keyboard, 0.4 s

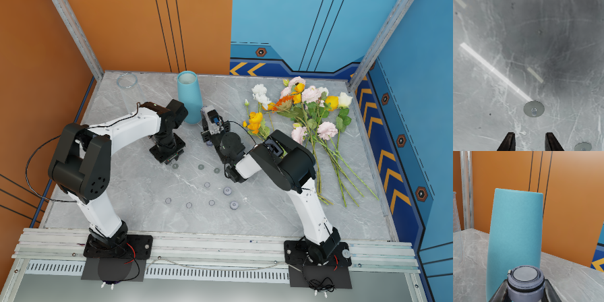R -55 697 567, -44 -15 88, 90 -12 43, 25. L -173 789 426, 0 100 -1, 72 1 69, 26. Camera 837, 2 86 51, 100 -2 0

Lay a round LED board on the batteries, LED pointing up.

R> x25
